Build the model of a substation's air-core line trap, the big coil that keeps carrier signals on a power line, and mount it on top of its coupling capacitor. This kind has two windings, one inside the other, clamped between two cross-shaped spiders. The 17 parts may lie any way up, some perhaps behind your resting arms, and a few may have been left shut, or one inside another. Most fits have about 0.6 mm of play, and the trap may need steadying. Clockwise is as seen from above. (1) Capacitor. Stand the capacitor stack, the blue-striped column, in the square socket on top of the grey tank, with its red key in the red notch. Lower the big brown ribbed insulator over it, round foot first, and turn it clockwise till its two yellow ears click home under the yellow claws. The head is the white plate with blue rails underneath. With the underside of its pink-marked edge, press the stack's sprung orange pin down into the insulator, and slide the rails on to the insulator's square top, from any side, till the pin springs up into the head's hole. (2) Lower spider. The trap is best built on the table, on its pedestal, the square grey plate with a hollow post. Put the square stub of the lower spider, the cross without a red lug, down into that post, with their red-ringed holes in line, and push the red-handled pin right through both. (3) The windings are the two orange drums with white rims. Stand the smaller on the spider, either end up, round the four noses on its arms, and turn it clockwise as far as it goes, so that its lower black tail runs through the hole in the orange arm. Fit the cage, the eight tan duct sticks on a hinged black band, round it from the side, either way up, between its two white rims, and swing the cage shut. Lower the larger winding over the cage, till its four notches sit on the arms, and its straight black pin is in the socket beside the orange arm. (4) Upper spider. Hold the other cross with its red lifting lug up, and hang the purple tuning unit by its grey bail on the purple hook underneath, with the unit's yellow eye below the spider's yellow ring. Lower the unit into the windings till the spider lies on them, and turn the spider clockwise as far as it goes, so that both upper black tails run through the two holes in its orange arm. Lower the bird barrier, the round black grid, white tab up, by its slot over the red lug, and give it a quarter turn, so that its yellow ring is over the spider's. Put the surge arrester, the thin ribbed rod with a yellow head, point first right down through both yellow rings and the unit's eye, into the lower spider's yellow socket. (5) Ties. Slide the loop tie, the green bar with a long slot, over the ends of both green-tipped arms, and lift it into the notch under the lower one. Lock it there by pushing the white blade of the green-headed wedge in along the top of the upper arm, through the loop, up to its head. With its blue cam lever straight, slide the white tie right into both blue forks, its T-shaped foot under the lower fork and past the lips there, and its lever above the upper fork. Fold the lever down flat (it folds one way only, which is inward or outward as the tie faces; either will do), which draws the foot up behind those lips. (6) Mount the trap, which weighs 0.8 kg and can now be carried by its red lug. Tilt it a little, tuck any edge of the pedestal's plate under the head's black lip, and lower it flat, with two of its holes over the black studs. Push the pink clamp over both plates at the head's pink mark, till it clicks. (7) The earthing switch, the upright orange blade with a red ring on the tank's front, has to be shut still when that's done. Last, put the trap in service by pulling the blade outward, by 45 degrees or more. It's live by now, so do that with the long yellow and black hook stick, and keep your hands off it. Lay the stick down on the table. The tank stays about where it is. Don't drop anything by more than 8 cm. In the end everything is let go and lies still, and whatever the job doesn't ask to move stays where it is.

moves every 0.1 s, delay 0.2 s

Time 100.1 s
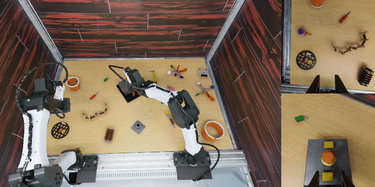C559 R486714395462571560585501553033 L410681337495593537599501511026

R494470507508501505500
R494469508508501505500
R494469508508501505500
R494469507508500505500
R494469508509500505500
R494469508509500505500
R494469508509500505500
R494469508508500505500
R494469508508501505500
R494470507508501505500
R494470507508500505500
R494471507508500505500
R494471508508501505500
R494471507508500505500
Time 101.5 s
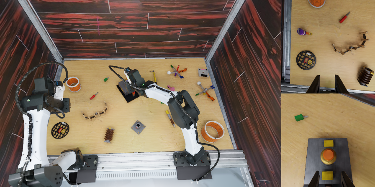C559 R486715395462571559585501553033 L410681337495593537599501511026

R494471507508500505500
R494472507508501505500
R494472507508501504500
R494472507508500504500
R495464506509501505500
R497456505510501506500
R497459505510501506500
R498466504509501505500
R498477504507501503500
R497484504505501502500
